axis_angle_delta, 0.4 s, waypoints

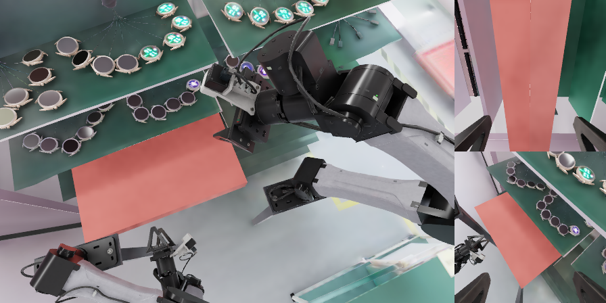R 156 -133 509, 43 61 -67, 85 -52 7, 89. L 35 151 34, 100 3 -1, -1 0 -100, 89. Camera -64 -68 950, 31 -10 -94, -30 -95 0

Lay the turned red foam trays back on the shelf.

done
